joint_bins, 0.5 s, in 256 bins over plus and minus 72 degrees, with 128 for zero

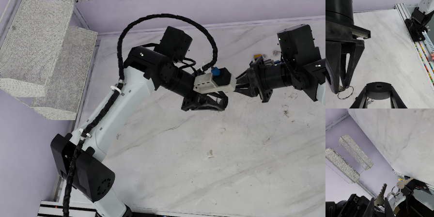R joints 22 101 83 -30 -53 84, 358 -15 223, 7 89 -46, -62 -32 -71, 14. L joints -27 104 101 -67 48 63, 299 12 242, -14 -77 -63, -99 17 2, 32. Camera 1 2 848, 41 23 -88, 10 -97 -21

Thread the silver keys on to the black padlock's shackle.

130 125 121 135 129 131 0 128 128 128 128 128 128 0
